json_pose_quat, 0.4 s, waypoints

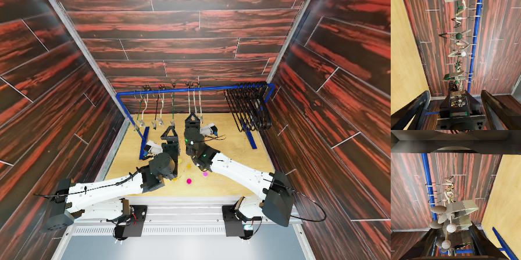R 371 -50 357, 100 1 -2, -2 -1 -100, 53. L 284 45 347, 100 6 3, -3 -2 100, 90. Camera -47 -63 796, 62 0 -79, -1 -100 0
{"right": {"position": [0.371, -0.050, 0.357], "rotation": [0.496, -0.508, 0.501, -0.495], "gripper": 0.053}, "left": {"position": [0.284, 0.045, 0.347], "rotation": [0.487, 0.482, 0.502, 0.528], "gripper": 0.090}}

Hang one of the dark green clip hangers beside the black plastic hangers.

{"right": {"rotation": [0.498, -0.508, 0.501, -0.493], "gripper": 0.043}, "left": {"position": [0.322, 0.035, 0.353], "rotation": [0.498, 0.484, 0.497, 0.520]}}
